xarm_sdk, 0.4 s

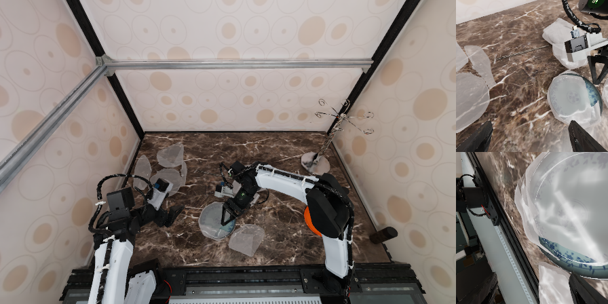R 191 53 84, -52 52 -68, 50 -47 -73, 70. L 230 252 165, 63 -53 -57, -61 -79 6, 83. Camera -58 62 795, 64 -1 -77, -1 -100 1
right.set_servo_cartesian([190.8, 52.7, 84.2, -132.9, -0.9, 45.9])
right.set_gripper_position(598)
left.set_servo_cartesian([229.9, 252.5, 164.7, 174.3, -55.0, -33.0])
left.set_gripper_position(712)

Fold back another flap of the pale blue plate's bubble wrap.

right.set_servo_cartesian([180.1, 60.0, 104.8, -126.9, 0.7, 45.5])
right.set_gripper_position(601)
left.set_servo_cartesian([235.6, 245.5, 188.7, 179.1, -59.5, -40.0])
left.set_gripper_position(701)
